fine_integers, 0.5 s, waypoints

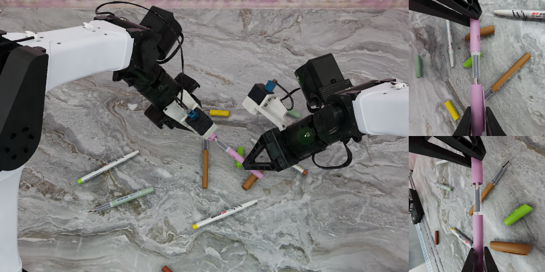R 258 -71 68, -5 73 -69, 55 -55 -62, 10. L 337 23 67, -13 -57 -81, -66 66 -36, 16. Camera -111 0 724, 54 2 -84, 2 -100 -1
25794,-7105,6831,-22325,-7004,-2380,992,33653,2344,6660,9130,-25541,7459,1594

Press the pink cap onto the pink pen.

26199,-6874,7150,-22225,-7110,-2673,0,31453,211,6717,9002,-25632,7329,0
